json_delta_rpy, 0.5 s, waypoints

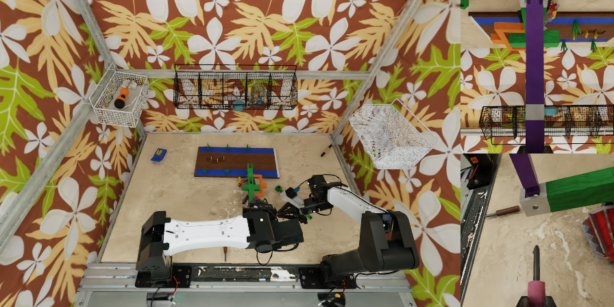R 200 -139 116, -10 89 -45, 97 -2 -26, 11. L 193 -29 240, 86 -1 -51, 2 100 1, 12. Camera -109 64 874, 63 0 -78, 0 -100 1

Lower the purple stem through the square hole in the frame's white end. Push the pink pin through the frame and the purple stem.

{"right": {"position": {"x": -0.1, "y": -0.2, "z": -0.4}, "rotation": {"roll": 0.4, "pitch": -0.3, "yaw": 0.1}, "grip": 0.00}, "left": {"position": {"x": 0.0, "y": 0.0, "z": -16.0}, "rotation": {"roll": 0.5, "pitch": 0.4, "yaw": 0.0}, "grip": 0.00}}
